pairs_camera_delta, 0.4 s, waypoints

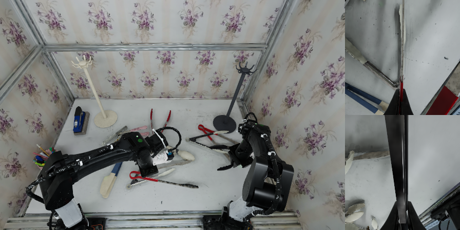R 286 229 847, -12 69 71, 43 68 -59, 11. L -99 244 803, 6 60 80, 36 73 -58, 3. Camera 891, 2 -65 -76

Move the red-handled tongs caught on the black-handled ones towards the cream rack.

R: position x=-24 y=+97 z=-47 rotation rx=+1.0 ry=+3.0 rz=+3.0 grip=-11 | L: position x=-101 y=-6 z=-25 rotation rx=+3.8 ry=-13.7 rz=-18.7 grip=-3
